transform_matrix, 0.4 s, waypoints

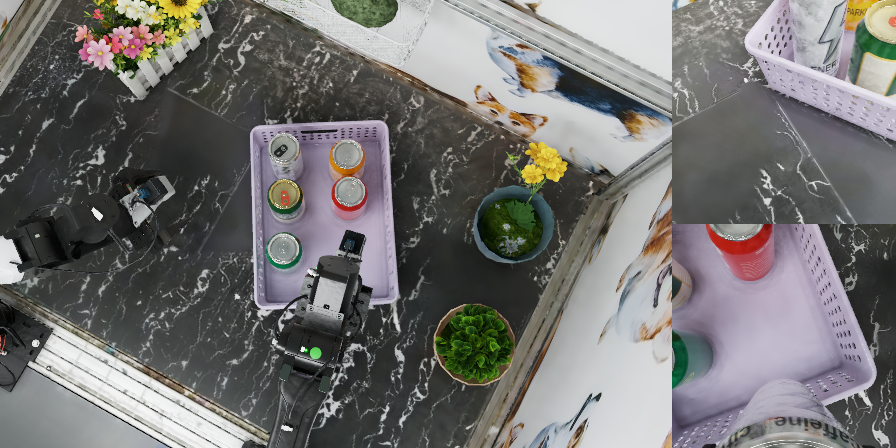R 338 -236 231, 47 9 -88, 19 -98 1, 58. L 336 95 163, 74 -36 -57, -48 -87 -8, 93. Camera 216 -291 1483, 16 9 -98, 47 -88 0
right matrix: 0.861 0.193 0.470 0.338 0.172 -0.981 0.086 -0.236 0.478 0.006 -0.878 0.231; gripper: 0.058
left matrix: 0.465 -0.481 0.743 0.336 -0.333 -0.873 -0.356 0.095 0.820 -0.082 -0.567 0.163; gripper: 0.093

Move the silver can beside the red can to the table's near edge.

right matrix: 0.860 0.021 0.511 0.182 0.019 -1.000 0.010 -0.300 0.511 0.001 -0.860 0.198; gripper: 0.017
left matrix: 0.542 -0.716 0.439 0.316 -0.572 -0.698 -0.431 -0.024 0.615 -0.018 -0.788 0.173
